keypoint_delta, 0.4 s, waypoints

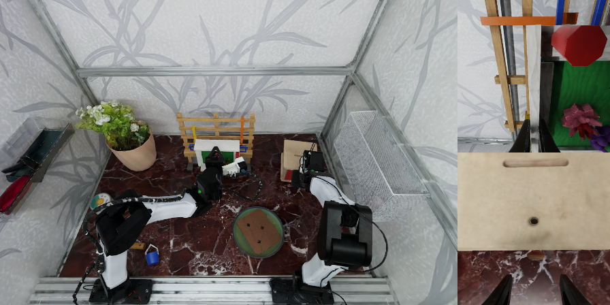R 296 806 507, 9 84 54, 98 0 -17, 47. L -56 656 543, 1 -2 100, 1 100 2, 7. Camera 898, -1 78 63, 100 1 0

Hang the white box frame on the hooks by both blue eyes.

R500500500504500499495500500 L500501505499493500499507501
